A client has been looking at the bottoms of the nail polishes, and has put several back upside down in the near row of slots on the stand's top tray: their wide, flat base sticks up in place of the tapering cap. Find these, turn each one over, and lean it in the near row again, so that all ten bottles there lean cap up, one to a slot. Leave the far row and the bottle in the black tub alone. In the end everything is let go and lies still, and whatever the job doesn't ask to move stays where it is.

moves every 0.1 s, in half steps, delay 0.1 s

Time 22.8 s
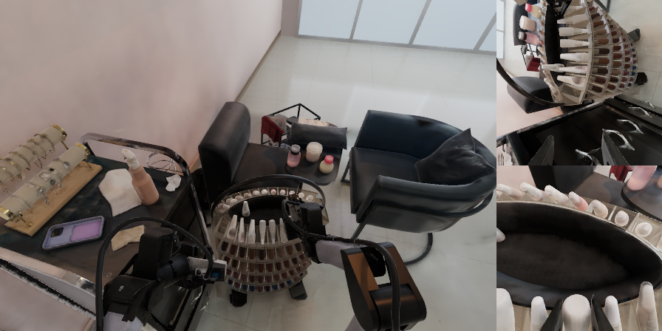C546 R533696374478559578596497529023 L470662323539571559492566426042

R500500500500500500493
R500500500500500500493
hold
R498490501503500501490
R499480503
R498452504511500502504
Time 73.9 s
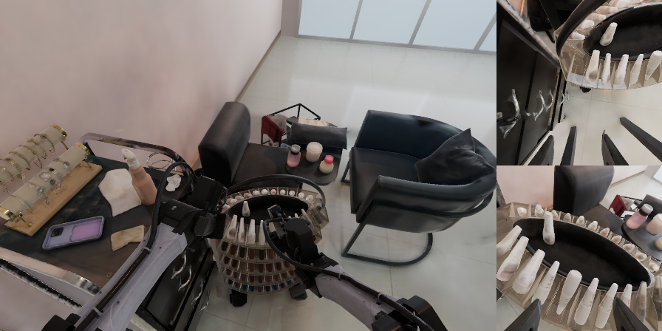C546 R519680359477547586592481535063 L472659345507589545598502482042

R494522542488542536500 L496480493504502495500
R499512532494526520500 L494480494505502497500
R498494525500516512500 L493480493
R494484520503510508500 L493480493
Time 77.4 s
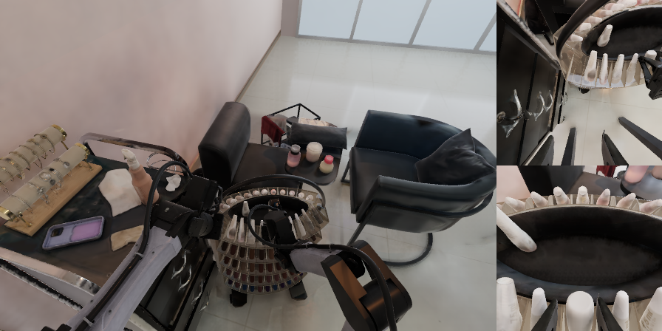C546 R517696369491558581599500511033 L471656344509588546598500480042

R500500500500500500482
R499502498499500498482
R499502498499500498492
R500500500500500500493
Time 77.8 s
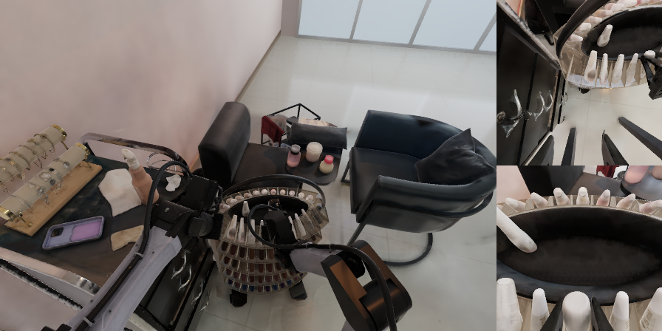C546 R516696369491558581599500511022 L471656344509588546598500480042

R503500501500500500493
R500500500499500498493
R498492501501500502490
R498482501504500502490
R498454504510500505504
R499426506518500510500
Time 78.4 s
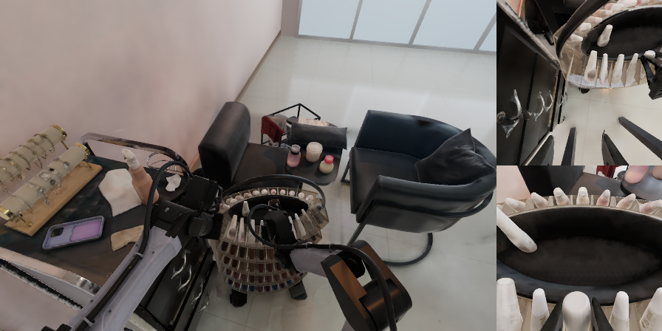C546 R516696369491558581599500511022 L471656344509588546598500480042

R484392498528486503490
R471374485536472493490
R451406465538444463504
R431446445539422436500
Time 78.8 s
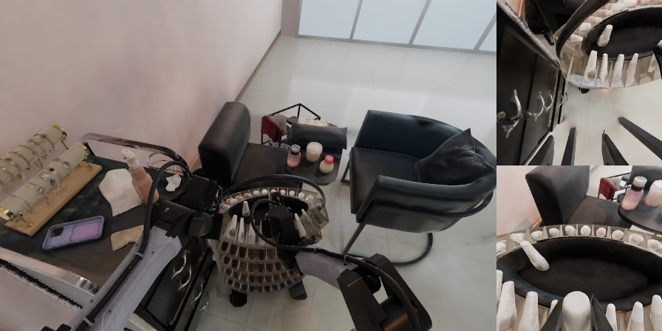C546 R515680370486545588599498517022 L471656344509588546598500480042

R424500428538410411490
R423524422540404400490
R426524419548402397504
R427518417556400399500
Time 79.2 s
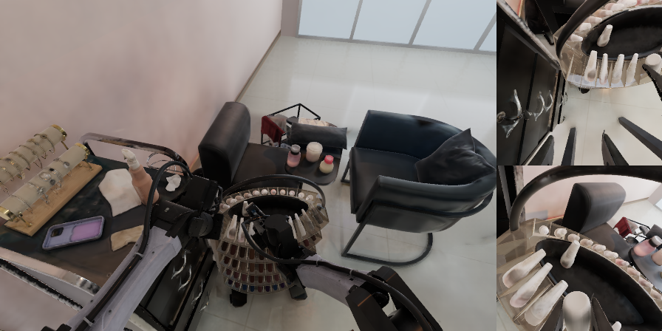C546 R503679360464539585575458551022 L471656344509588546598500480042

R429516413566400404490 L506506501494504499500
R432516411571400408490 L511512502492508498500
R439518406575404410504 L532528508481522496500
R445516405580406417500 L547546510468534495500
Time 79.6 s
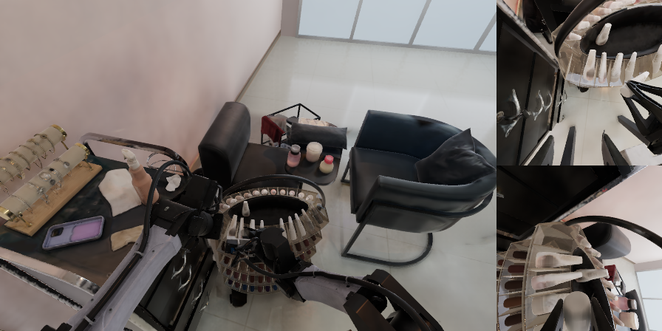C546 R493683348443538573516418555022 L472656344511589544598499478042

R453510414574416430490 L569566510456550488500
R464510423567426442490 L585574509451560480500
R475504440552444459504 L584566505455560472500
R484502453539458472500 L580556502461556466500
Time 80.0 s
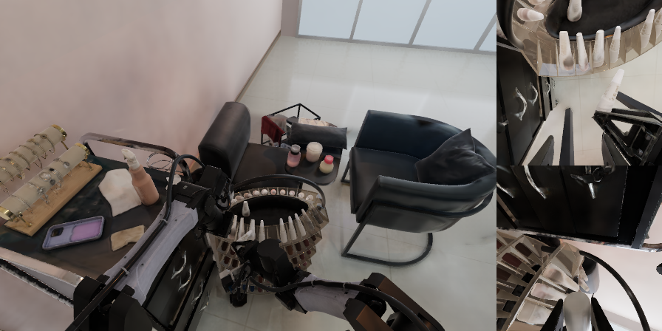C546 R487685338429538559469407522022 L481667346521596517591487460042

R491500465525472484490 L561534498473542470500
R495500474513482491490 L548520500481532474500
R497500478507488496504 L531510496491520482500
R499500479504492499500 L522506500497512488500
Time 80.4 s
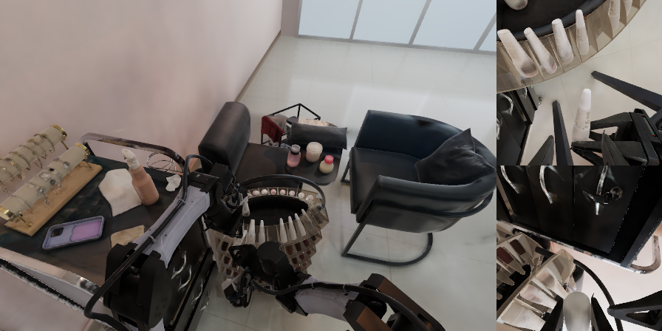C546 R485686336425538555459409507022 L488673347534594496579469447042

R500500481503494501490 L513506498497506492500
R501500480502494499490 L510508501497504495500
R500500486500496500504 L508508502
R501500490 L506508501
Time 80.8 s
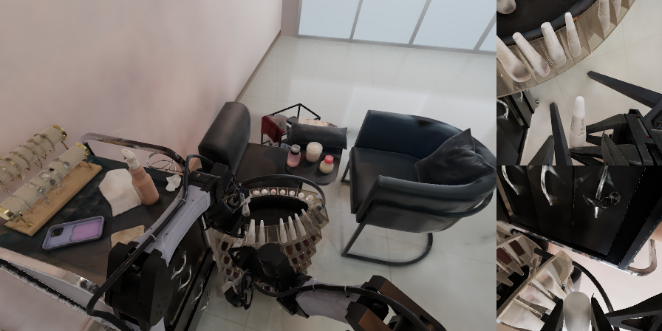C546 R485685334424537554459409504022 L490672346537593495576466445042

R501506494499498498490 L504508502
R501504497 L504504502
R500500500500500500504
hold
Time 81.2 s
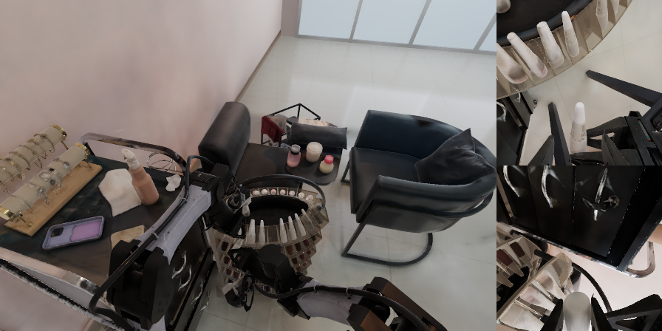C546 R485686333424537553459409504022 L490673346538592493575465445042

R500500500500500500490
hold
R500500500500500500504 L507510500502502499500
L514520500
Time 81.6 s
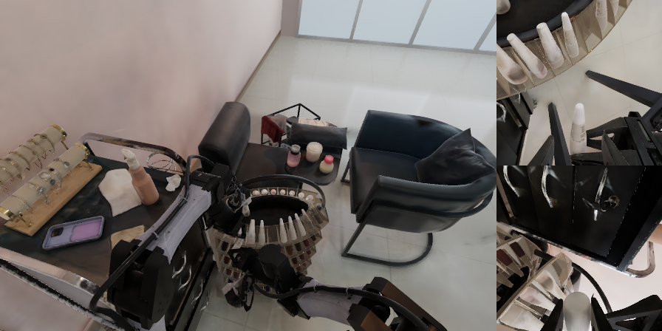C546 R485686333424537553459409504022 L491673347538592493575465444042

L519532497502504499500
R500500500500500500490 L520546490
L517548482492504503492
R500500500500500500504 L515544479492502503492
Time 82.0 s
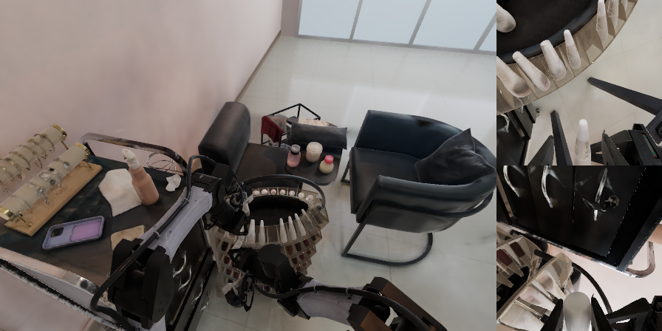C546 R485686333424537553459409504022 L493675350540591498574466442040

L509532480494502502488
L505524478492500503492
R500500500500500500490 L503520479492500503500
L503518479492500503500
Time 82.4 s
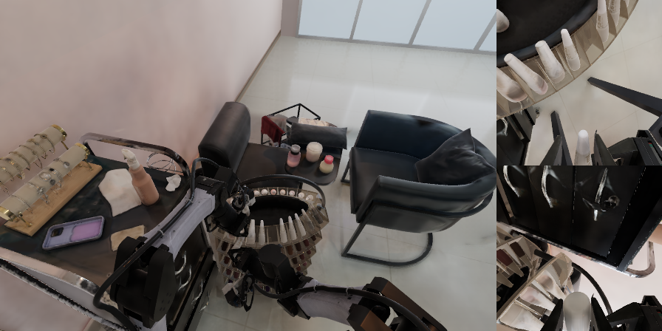C546 R485686333424537553459409504022 L494678350540591498573466441028

R500500500500500500504 L503518479492500503500
L504518481492500503500
L503514483494500502493
R500500500500500500490 L502508492497498502493
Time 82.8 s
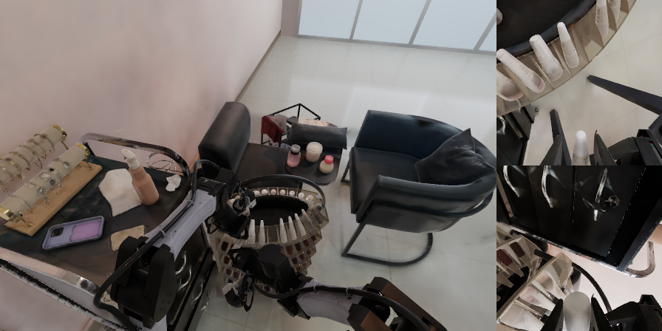C546 R485686333424537553459409504022 L494679348540592495573465441026

L499504496
R500500500500500500504
hold
hold
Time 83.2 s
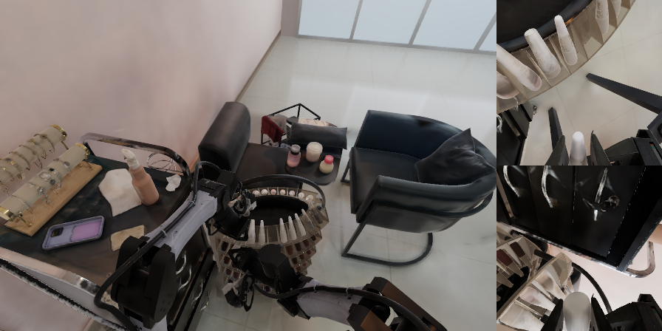C546 R485686333424537553459409504022 L494680347539592494574465443021

L500498500502500499487
L498498501502500499487
L498498501501500502495
L498496501501500502495
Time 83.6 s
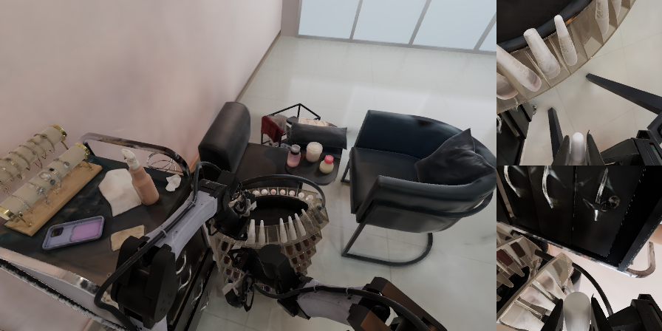C546 R485686333424537553458409504022 L494681347539592494574465443014

L498496501503500501495
R500498500500500500490 L498496501
hold
R500498500500500500517
R501498502500500500517 L498496501
R501500502500500500511
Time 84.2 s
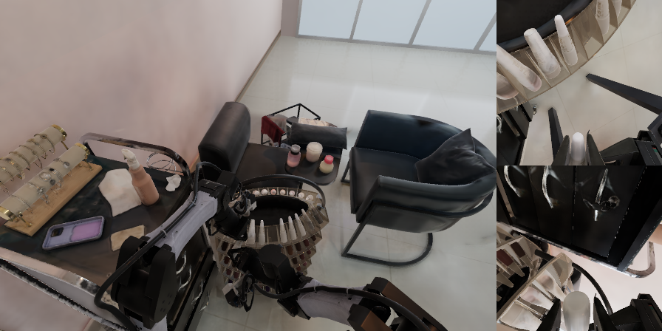C546 R485685333424537553459409504032 L494681347539592494574465443014

L500496500
L502494499
L502494499
R509498499 L502492499
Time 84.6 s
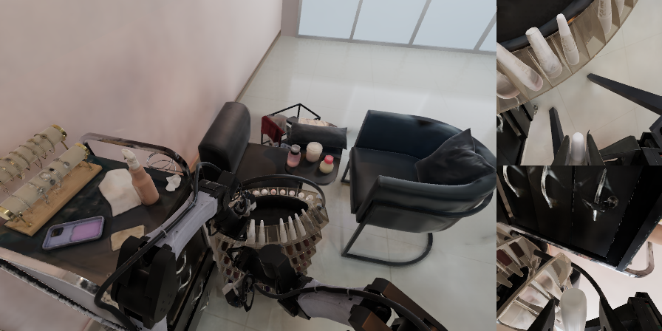C546 R485685333423537553459409503037 L494681347539592495574466443014

R518494495500502500500 L502494499
R536480481
R550476467500502500500
R564470451496502498500 L506502506505498504490
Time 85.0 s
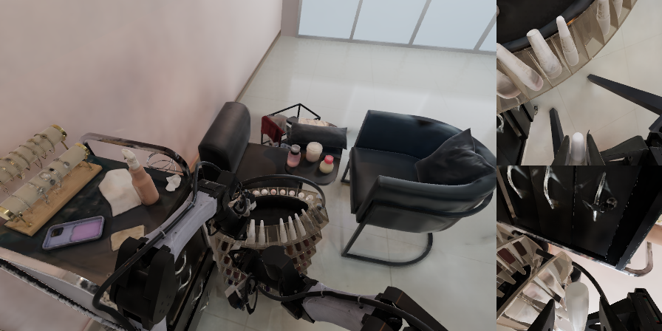C546 R488684330424538552458409504037 L494680347539592495574466442014

R571468440495502496500 L511504510510494508490
R577472431494502494522 L524504522525484517504
R578478425494502494522 L532504534539472523500
R578496423493502493510 L543500548554450524490
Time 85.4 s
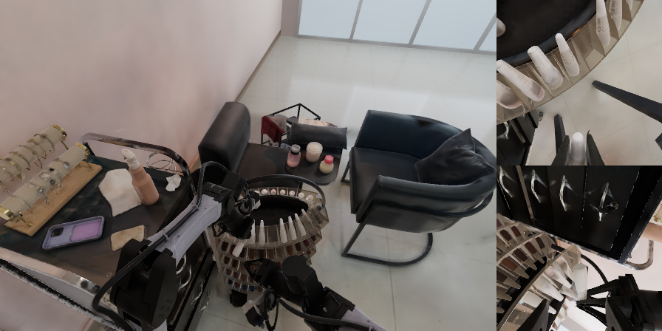C546 R502679318426545550453412510054 L499680350537593506576474440014

R577508421491502494500 L545500561565432522490
R566516433494502494500 L541500566567414511504
R555522445495500496500 L530502571569402500500
R536518464 L520506571567396485490
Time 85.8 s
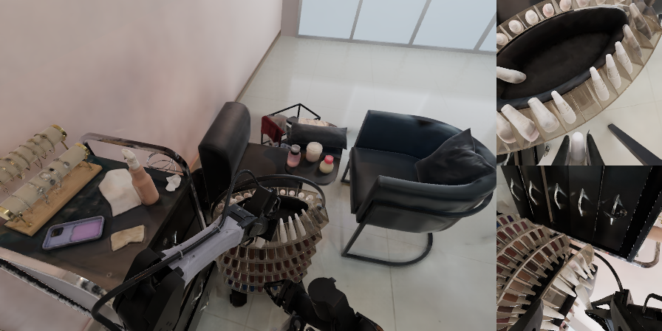C546 R515680303428551548449415514059 L514678358528583549590495456014

R522516479497500499500 L514518569561394477490
R508510490 L491558549538416489504
R505510497 L475578531522438500500
R503508501 L469560522510460505490
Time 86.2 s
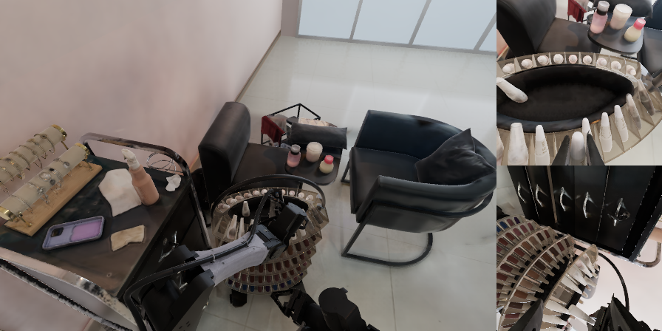C546 R519681299428551547449415514059 L522679366511561579599490494014

R503508501 L473546513505474508490
R503508501 L481536508501484509504
R503508501 L487534506501490509500
R501508502 L491532504498492508490
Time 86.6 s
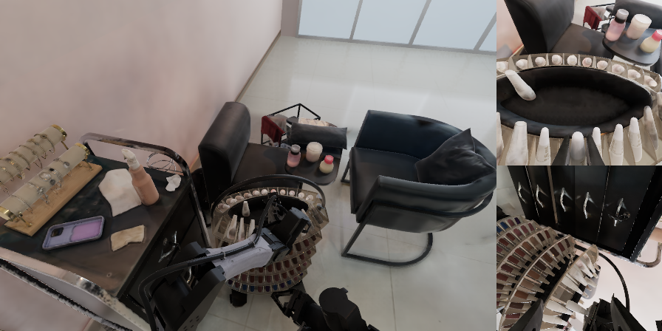C546 R519681299428551547449415515059 L519682368502558582599490505014

R500506500 L491532504498494508490
L491532504498494508504
L491532504498494511500
L493528504498496508490
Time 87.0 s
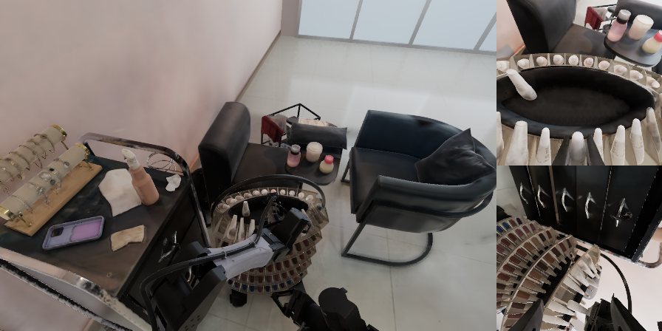C546 R519682299429552547449415515059 L519683368500558582599491506014

L497514502
L499500503501498502504
L501494502
L503496501500500500490
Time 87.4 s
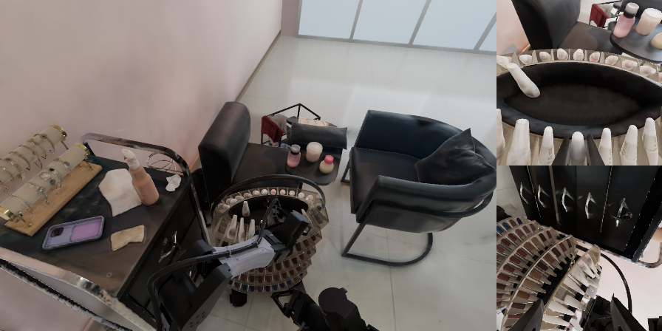C546 R519682299429552547449416515059 L518686368497558581600494508014

L503496501
L504496502502500499504
L504494502
L504494502501500497490
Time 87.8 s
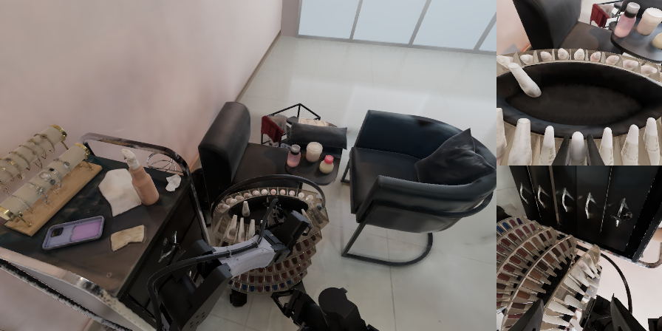C546 R519682299429552547449416515059 L518686368497558581600495508014

L504496502
L502496503501500497504
L502498503
L501498502500502500490
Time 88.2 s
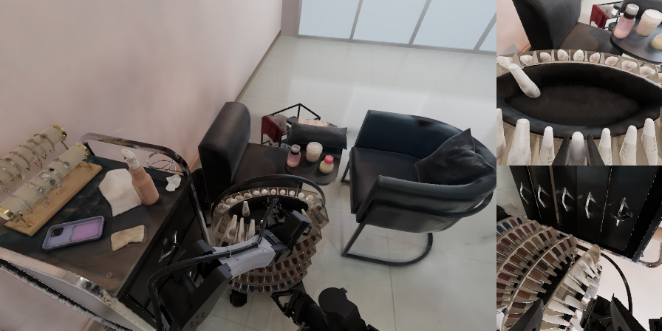C546 R519682299429552547449416515059 L518686368497558581599494508014

hold
L501500502500502500504
hold
L502508499498500501490
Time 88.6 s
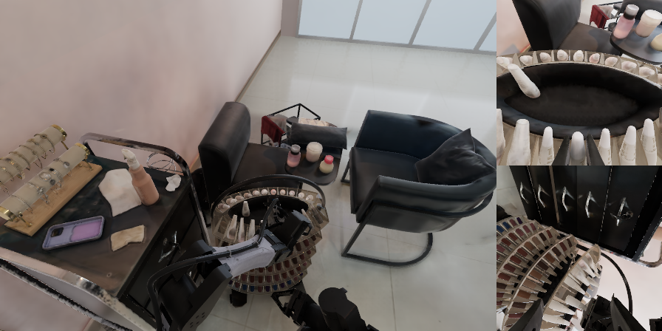C546 R519682299429552547449416516059 L518686368497558582599494508014

L502518499498500504490
L502530499496500505504
L502536499494500506500
L502534499494500506490
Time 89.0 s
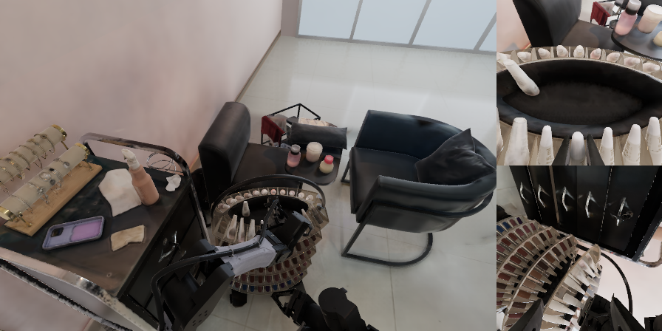C546 R519682299429552547449416516059 L518689368496559581600496508014

L502532499496500505490
L502526499496500505504
L502524499
L502516499
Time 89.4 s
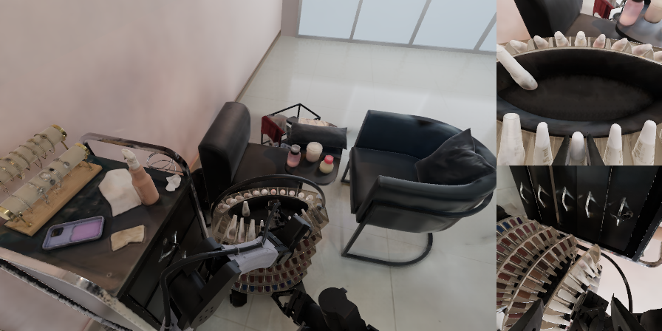C546 R519682299429552547449416516059 L518694368494561579600499508014

L502512499499500503490
L502506499
L502504499498500501504
L502502499500500500514
